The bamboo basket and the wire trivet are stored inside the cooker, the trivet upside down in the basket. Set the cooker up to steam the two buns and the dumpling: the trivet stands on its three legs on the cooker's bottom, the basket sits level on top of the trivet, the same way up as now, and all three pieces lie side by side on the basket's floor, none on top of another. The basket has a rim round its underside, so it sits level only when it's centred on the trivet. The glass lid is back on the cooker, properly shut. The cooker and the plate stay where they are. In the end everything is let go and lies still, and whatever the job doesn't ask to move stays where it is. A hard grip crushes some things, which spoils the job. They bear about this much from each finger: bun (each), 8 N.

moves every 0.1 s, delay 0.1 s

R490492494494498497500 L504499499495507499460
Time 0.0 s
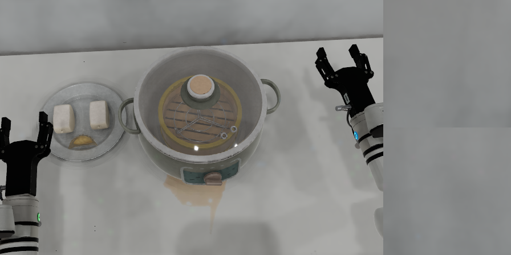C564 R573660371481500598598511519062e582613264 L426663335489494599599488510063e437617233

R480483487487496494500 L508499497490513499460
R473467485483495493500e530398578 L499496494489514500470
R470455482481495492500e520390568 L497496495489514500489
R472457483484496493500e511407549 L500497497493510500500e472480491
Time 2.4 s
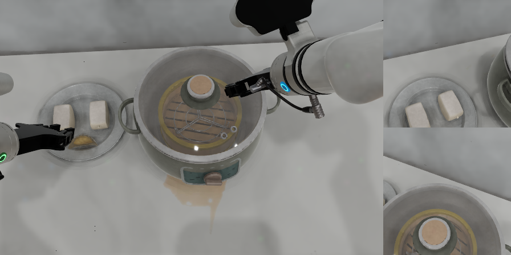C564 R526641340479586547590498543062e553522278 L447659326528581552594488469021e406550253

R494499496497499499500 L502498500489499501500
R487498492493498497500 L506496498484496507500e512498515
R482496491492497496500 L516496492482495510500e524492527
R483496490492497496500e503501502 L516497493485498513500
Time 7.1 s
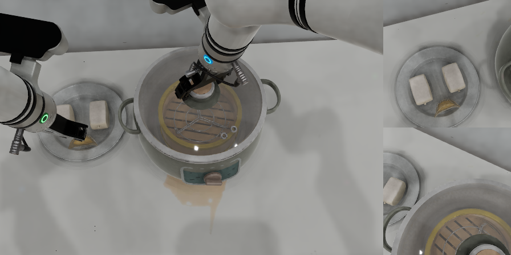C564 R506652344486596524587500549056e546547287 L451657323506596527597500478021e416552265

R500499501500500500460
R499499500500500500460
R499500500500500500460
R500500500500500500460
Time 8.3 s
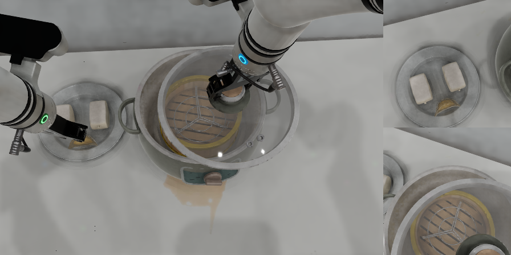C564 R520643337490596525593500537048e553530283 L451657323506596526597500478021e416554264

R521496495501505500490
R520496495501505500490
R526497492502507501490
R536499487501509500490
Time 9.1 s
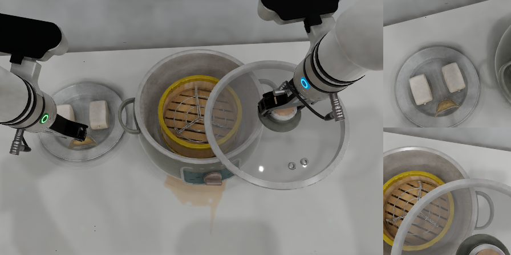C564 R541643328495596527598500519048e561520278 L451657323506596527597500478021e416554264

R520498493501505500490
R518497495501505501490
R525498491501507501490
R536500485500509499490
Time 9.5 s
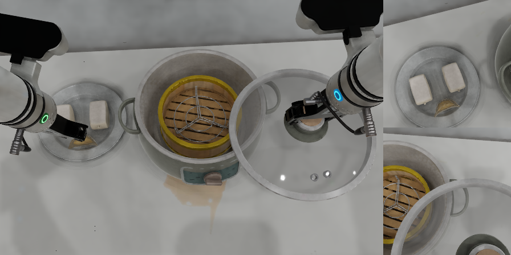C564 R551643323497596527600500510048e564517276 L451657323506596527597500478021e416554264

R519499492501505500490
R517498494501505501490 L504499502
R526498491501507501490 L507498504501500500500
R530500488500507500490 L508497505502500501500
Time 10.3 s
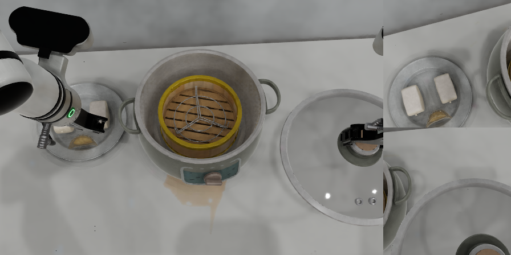C564 R571648314502596528600500491048e568517276 L460655327503595531597504478021e422554269

R505534498 L530501513505502504500
R503533498 L529501512504503503500
R503534497 L529503512503503503500
R502535498 L527506512504502504500e528515512
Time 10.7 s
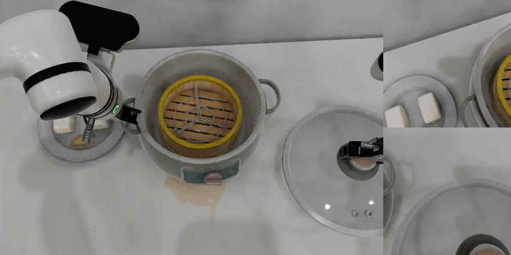C564 R573658313503596528599500489048e565526283 L471655332500593536597509476021e431555274

R501524498 L520504507503501503500e519514507
R502520498 L517506505501501502500
R502520501 L515506508502500502500
R501518500 L516504506
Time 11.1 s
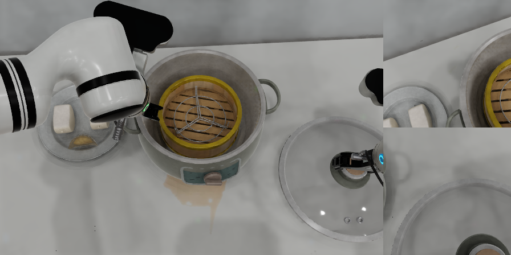C564 R574669313503596528599500489048e562537288 L479657336496592540596515476021e440560278

R502515498 L513504504501502502500
R501513500 L509504505
R501512500 L509504504502501502500
R501510500 L506503503
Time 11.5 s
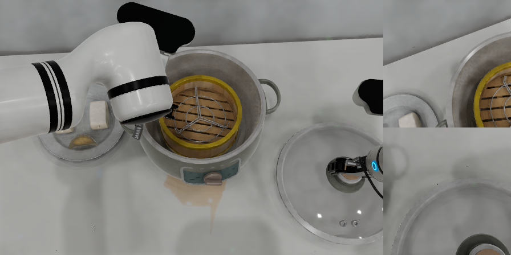C564 R574675313503596528599500489048e561543290 L484659338495591542595517475021e446562279

R501508500 L505502503
R501507501 L504501504e504508500
R501508501 L504501503e504508500
R501508500 L503503501501500501500
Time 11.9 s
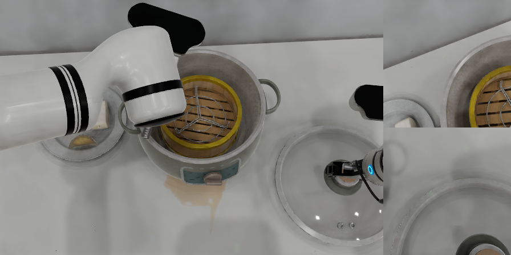C564 R574679313503596527599500489048e561546291 L487660339494590543595518475021e449564280

R501506500 L501502501
R501503500
hold
hold
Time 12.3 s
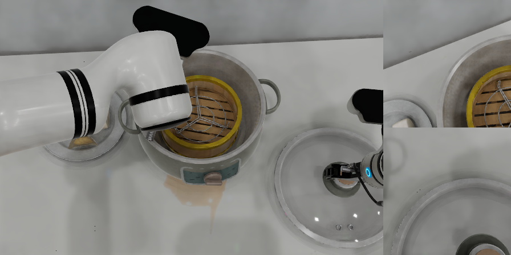C564 R574681313503596527599500489048e560549292 L488660339494590544595519475021e450566280

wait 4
R500506500 L500510508500501500500
R500513500500500499490 L500520517500502500500
R500515499 L501525516
R500513498 L503523511499501499500
R500508498 L503517506
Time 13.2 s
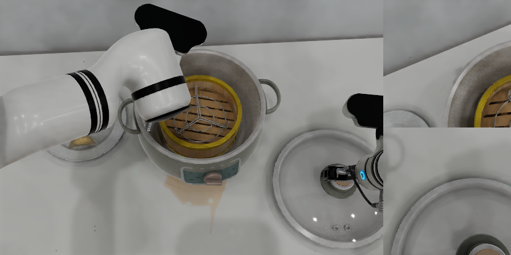C564 R574685313504596528599499489048e559552292 L487667346494589545594520473021e453570279

R500504499 L502514505
L501513505
L502512503499501500500
Re494501499 L502510502
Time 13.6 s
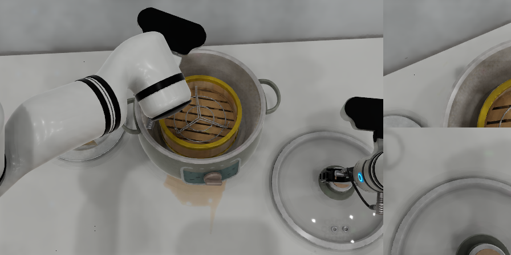C564 R573686313504596528599499489048e558554292 L487672349494589544594520472021e457574279

Re494501499 L502508502
L502507502
L502508501
L502508501
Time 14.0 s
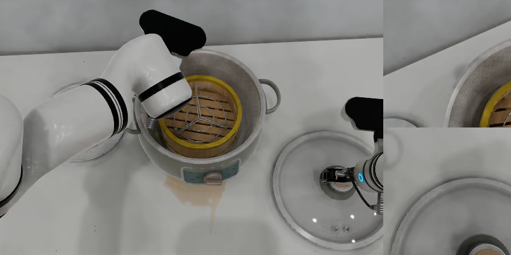C564 R574686313504596528599499489048e557555292 L487675350494590544594520471021e459577278

L502507500
L501504500
L501502499
hold
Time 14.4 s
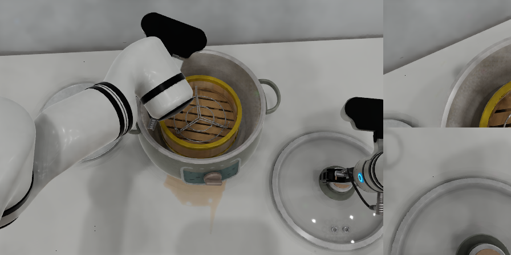C564 R574686313504596527599499489048e557555292 L487676351494590544594520471021e461578277

hold
R500499500500500500516 L500501499500500499480
R500499500500500500516 L500500499500500499480
R500500500500500500514 L500499500500500500489
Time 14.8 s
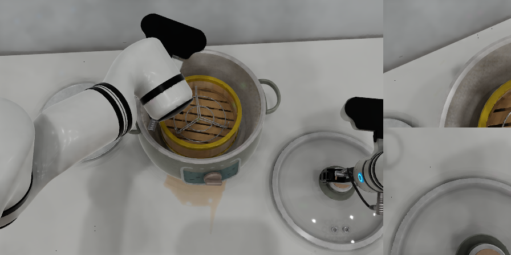C564 R574686313504596528599499489054e557555292 L487677350495590544594519471012e460578277

L500500500500500500489
L500500500500500500489
hold
R501488499 L500492500498500493490
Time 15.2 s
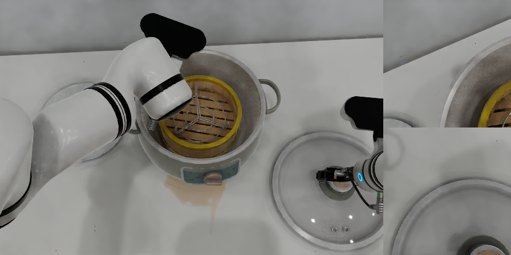C564 R574686313504596528599499489062e557554292 L487677350495590544594519471012e459578278

R501475499 L501483500496500487490
R499468502 L496469503497498488490
R499467504 L495460503498498492491
R499480503 L498458503500499496491
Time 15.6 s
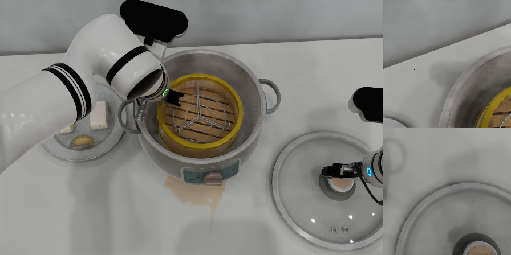C564 R574677312504596527599499489062e558546291 L488669349508592539595505471011e451574278

R499492503 L497463503501499499491
L500470502
L500476502
L501481502
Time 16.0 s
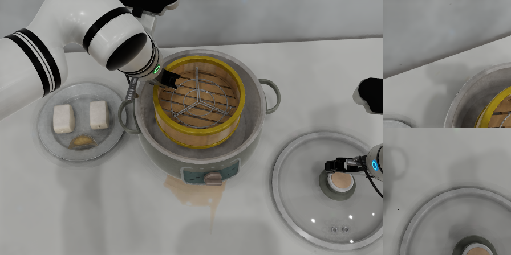C564 R574674313504596528599499488062e559542290 L487656350509592539596503471011e446566279

L501484502
L502487501
L502489501
L502490501
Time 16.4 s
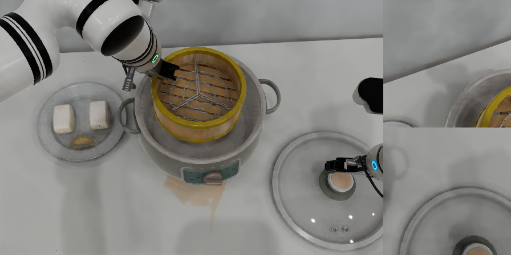C564 R574674313504596528599499489062e559542290 L487651350509591539596503472011e445563279

L502490501
L502490500
L502490500
L501493501
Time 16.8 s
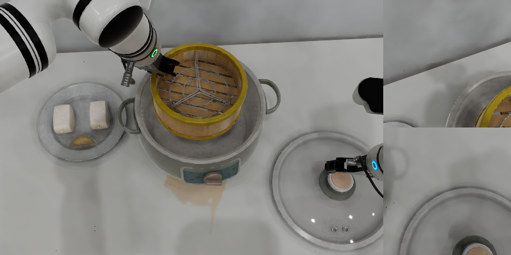C564 R574674313504596528599499489062e559542290 L487648350509592539596503471011e445561279

L501497501
L502498500
L502498500
L502498500
L502498501
hold
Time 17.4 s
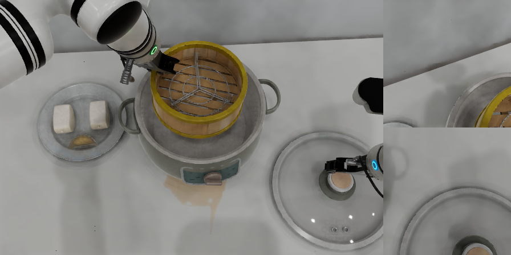C564 R574674313504596528599499489062e559541290 L487647350509591540596503471011e444560279

hold
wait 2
R496492497499499507500 L489500490500498500491
R491483495499497514500 L479500479500496500491
R499485498500501511500 L478501484500497501491
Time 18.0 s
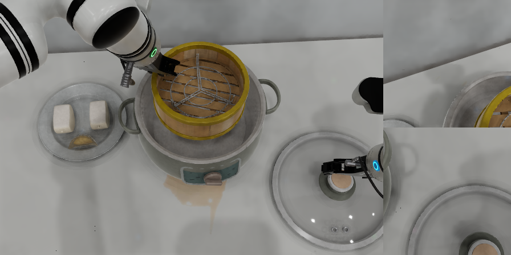C564 R571672312496596526600506493062e566539289 L486646347510591540596502473011e442560278

R502488500500502509500 L476500485501497501491
R496488497499499511500 L475500479501495500491
R500485498499500512500 L469501474500495501491
R507490500500502507500 L477500484500497501491
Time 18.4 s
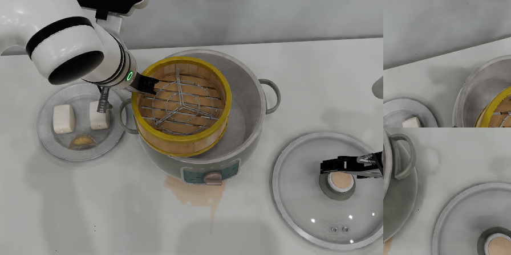C564 R567666310480595524597522496062e589535285 L478646339507591540598501479011e431557274

R510491500500502507500 L478500484500496501491
R499489496499499510500e573521457 L475500478501495500491
R512488497499502510500 L470501473501495501491
R523500489496504504500 L476501483500496501491
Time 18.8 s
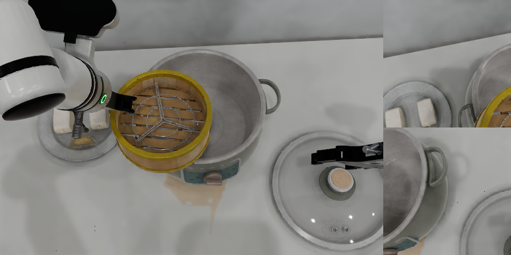C564 R562659312464590525593537501062e613539273 L469646330505591541599501485011e423555270

R515500487494505507500 L478500484500497501491
R501491491497500511500 L476500478500496500491
R502490493497502513500 L473500474500495500491
R503492486494502513500 L471500476501494500491
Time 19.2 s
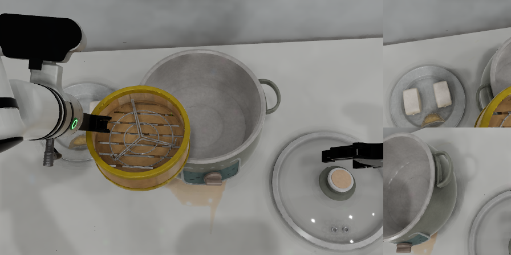C564 R563655310453585523588548502062e626548260 L461647322503591541600501491011e415553264

R497488490495501515500 L471500475501494501491
R497491491496501512500 L475501479500496501491
R496489491497500513500 L476505480500496501491
R493484492497498517500 L475509478501495500491
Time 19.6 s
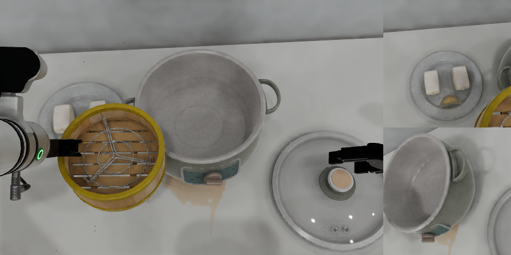C564 R562649307438576519577563501062e631555252 L451647313499591542600502498011e408551256

R496490495497500512500 L482509482500497500491
R495491494497500511500 L483515484500497500491
R492484494498498514500 L484521484501497500491
R496490497498500510500 L487518484
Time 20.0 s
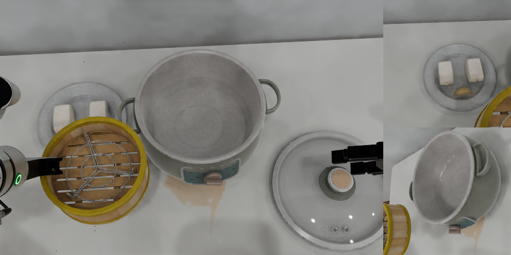C564 R559643305424563515564577502062e632561249 L443651307497590543600501503011e404553250

R498498498498501504500 L492521488499498500491
L492528490
L490535484499498499491
L491535487499497499491
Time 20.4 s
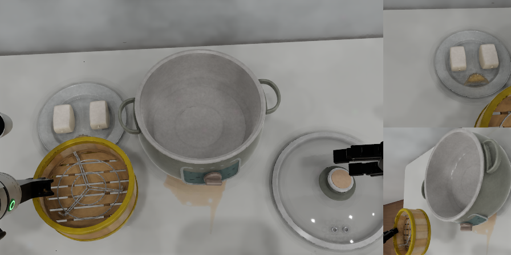C564 R558641304420559514560580501062e632564248 L438661302496590543600502506011e401560246

L492535488
L496525491
L499523493
L500523497500499499491
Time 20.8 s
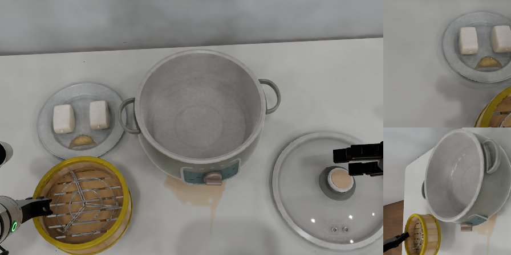C564 R558641304420559514560580501062e632564248 L435672298495591542600502508011e400568242

L500521495
L502516497
L502514498
L501514498e502516494
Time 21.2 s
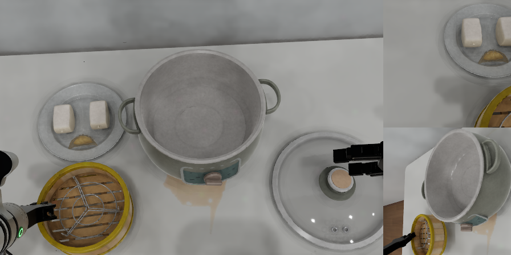C564 R558641304420559514559580501062e632564248 L435678298495591542600501510011e400574241

L502511498e502514493
L502510498
L502509499
L502508500
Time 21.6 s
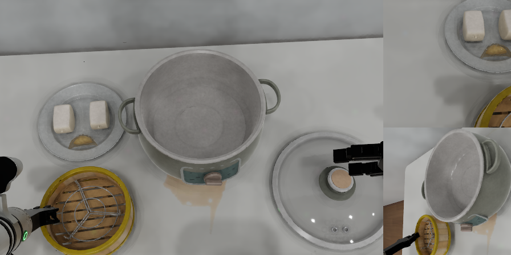C564 R558641304420559514559580501062e632564248 L435683298495591542599501510011e401579239

L502508498
L501507498
L501504499
L501502499
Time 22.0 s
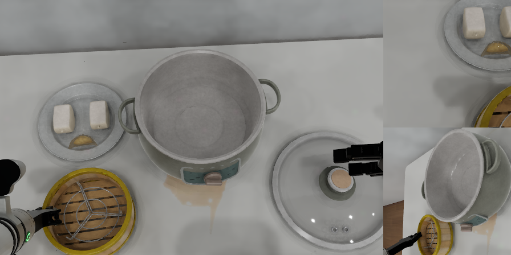C564 R558641304420559514559580501062e632564248 L435686298495591542599501510011e402580239

L501501499
L501501499
L501501499
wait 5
L500500499500500500514
L500500499500500500511
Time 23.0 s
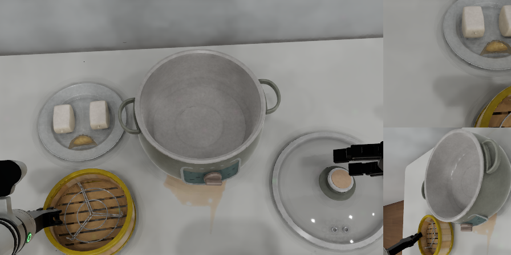C564 R558641304420559514559580501062e632564248 L435686297495591542600501510011e402580239

L501489494500500500508
L502479490
L502478489495505502500
L503482488490509503500
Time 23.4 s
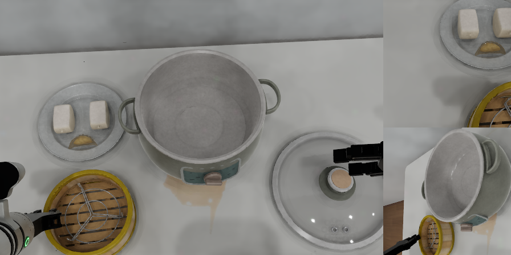C564 R558641304420559514559580501062e632564248 L436681294496591540600501507020e401577239

L506486495489511503500
L506491498489512503500
L507494499488512503500e511485523
L507494500488511503500e512490521
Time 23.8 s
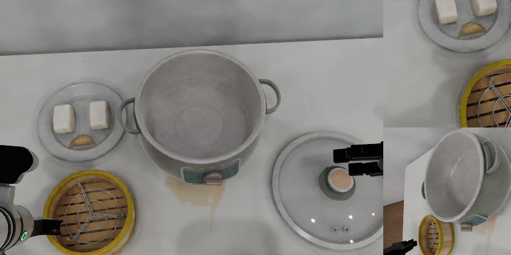C564 R558641304420559514559580501062e632564248 L439678290498596527600505492020e402567248

L509496497488510502500
L509496496487511503500
L509496496487511503500
L510496497488512502500
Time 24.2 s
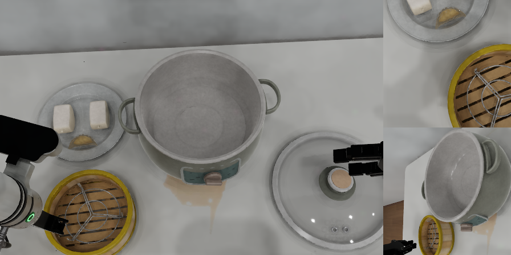C564 R558641304420559514559580501062e632564248 L441676289496600507596506471020e409564257

L509497496489510502500e517507517
L508497496489508503500e517509515
L508498495491507502500
L509498496492508501500
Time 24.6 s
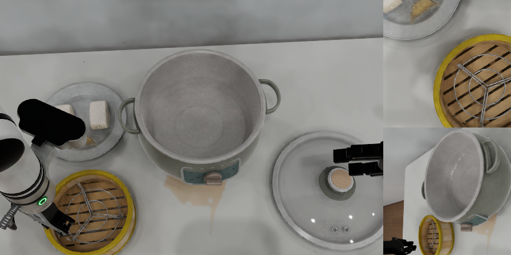C564 R558641304420559514559580501062e632564248 L444675288492599493590504457020e416565264

L507497496491509502500
L507497497492507502500
L506499498495503501500
L503500498
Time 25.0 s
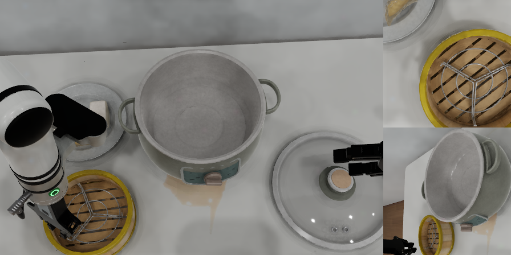C564 R558641304420559514559580501062e632564248 L446674287489598483585501447020e422567269

hold
hold
hold
L500510499500501500500
L501521500
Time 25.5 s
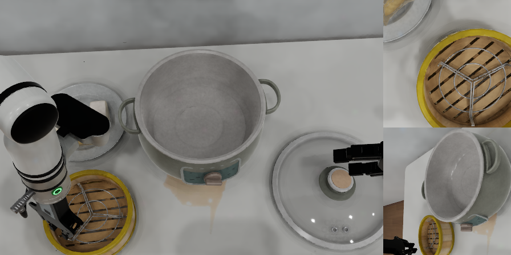C564 R558641304420559514559580501062e632564248 L447674287488598482585500447020e423568269

L500526499
L501523499500501499500
L501516499
L500513499
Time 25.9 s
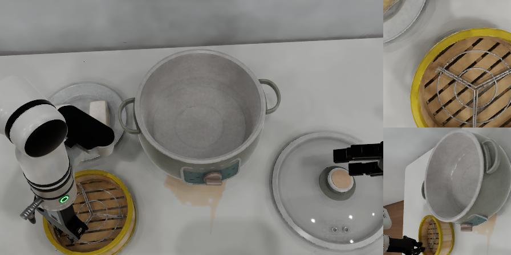C564 R558641304420559514559580501062e632564248 L447682286489598483584500446020e424573269

L499512499
L498511498e500514496
L499508499e500513496
L498508497
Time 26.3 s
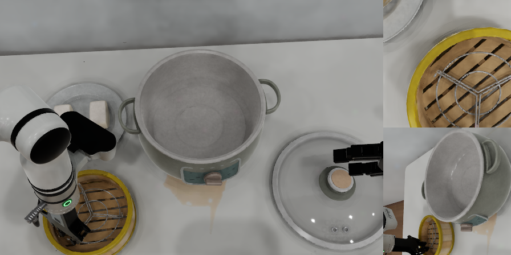C564 R558641304420559514559580501062e632564248 L447687286489598483584500446020e425577269

L499507497
L500507499
L499508499
L499505499
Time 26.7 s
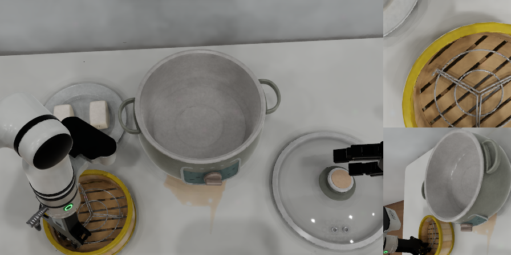C564 R558641304420559514559580501062e632564248 L447690286489598483584500446020e425579268

L499502499
hold
hold
R500500500500500500460 L499500500500501501480
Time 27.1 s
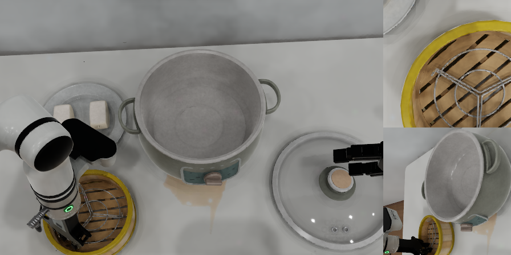C564 R558641304420559514559580501062e632564248 L446690285489598483584500446020e425580268

R500500500500500500460 L499500500500501501480
R500500500500500500465 L500500500500500500490
R500500500500500500485
R500500500500500500495
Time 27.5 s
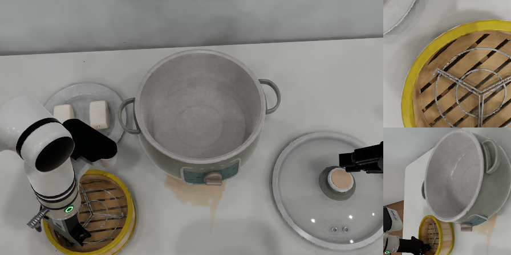C564 R558641304420559514559580501018e632564248 L446690285488598483584500445005e425580268

hold
L501485501
L501470502
L500477504
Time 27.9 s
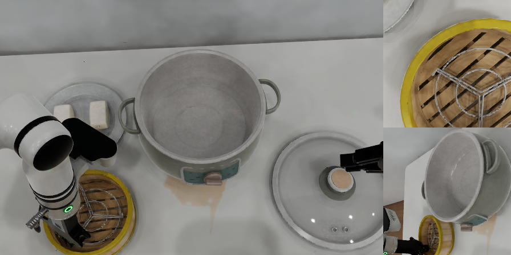C564 R558641304420559514559580501016e632564248 L447687285489598482584500445005e425578268

L500476504502501499497
L505469502503501497497
L505464506504501496497
L509472507507503492497
